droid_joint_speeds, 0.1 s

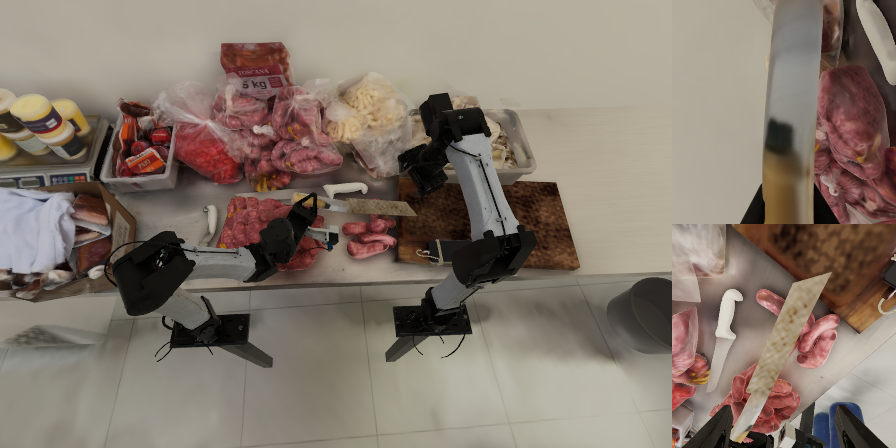R joints 8 89 103 -91 -9 72, 287 -243 267, 20 19 -96, -86 -43 -27, 70. L joints -57 88 31 52 -33 109, 297 13 194, 91 -41 -7, 9 36 -93, 25. Camera -190 -36 915, 49 -2 -87, -4 -100 -1

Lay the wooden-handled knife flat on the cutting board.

[0.09, 0.00, -0.15, 0.18, -0.24, 0.89, 0.26, -0.30, 0.74, 0.71, -0.15, -0.15, -0.03, 1.00]
